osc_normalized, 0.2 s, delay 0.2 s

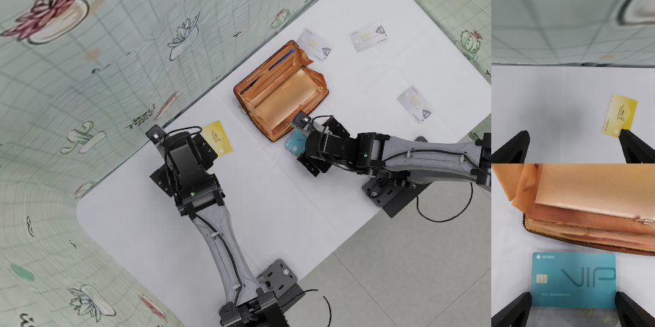R 196 -107 24, 45 13 -88, 18 -98 -6, 86. L 363 157 126, 50 1 -87, 2 -100 0, 91. Camera 173 115 1280, 7 -5 -100, -65 -76 0

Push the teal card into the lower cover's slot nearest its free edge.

[0.028, 0.000, -0.006, 0.000, 0.000, 0.000, -0.71, 0.000, 0.000, 0.000, 0.000, 0.000, 0.000, -0.99]
